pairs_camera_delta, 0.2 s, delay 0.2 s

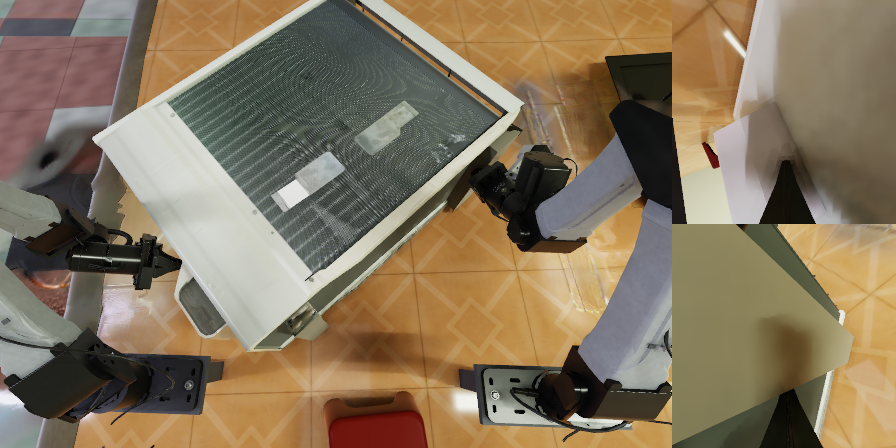R 306 -110 720, -13 -52 84, 66 59 47, 0. L -322 87 711, 81 15 56, 23 -97 -8, 0. Camera 887, -1 -36 -93

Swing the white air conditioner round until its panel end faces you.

R: position x=+66 y=-49 z=-21 rotation rx=+4.8 ry=+5.8 rz=+6.3 | L: position x=+75 y=+27 z=-51 rotation rx=-9.1 ry=+10.4 rz=-6.7
